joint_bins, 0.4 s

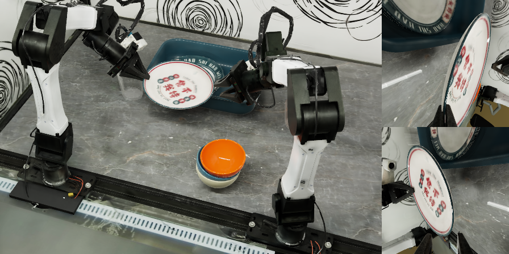R joints 24 87 57 -21 -43 51, 291 -50 171, 14 80 -58, -12 -57 -81, 27. L joints 0 95 64 -53 52 -5, 304 175 147, 7 -78 -62, 1 -63 78, 3. Camera -765 -302 1089, 68 22 -70, 31 -95 0

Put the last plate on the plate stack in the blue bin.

128 128 129 128 128 128 80 132 143 147 111 128 145 0
